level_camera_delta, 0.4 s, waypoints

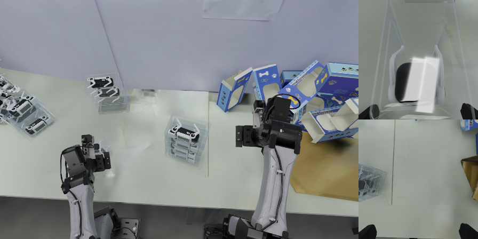R 244 667 364, 0 89 46, 100 2 -4, 91. L -350 840 371, -9 71 70, 99 1 12, 91. Camera 960, -1 84 55, 100 1 0

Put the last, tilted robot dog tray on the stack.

R500500500500500500501 L497518522501499501460
